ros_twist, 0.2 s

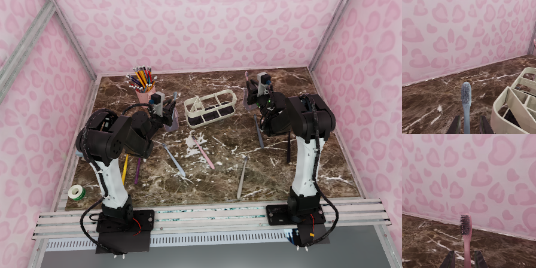R 524 -201 139, 93 36 9, 36 -93 -2, 18. L 431 138 138, 84 -54 1, -54 -84 3, 18. Camera -176 21 847, 53 0 -85, -4 -100 -2

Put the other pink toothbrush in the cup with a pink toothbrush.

right_twist: {linear: {x: -0.100, y: 0.000, z: 0.066}, angular: {x: -0.08, y: 0.20, z: 0.02}}
right_gripper: {position: 0.019}
left_twist: {linear: {x: -0.032, y: 0.020, z: 0.029}, angular: {x: 0.00, y: 0.00, z: 0.00}}
left_gripper: {position: 0.019}
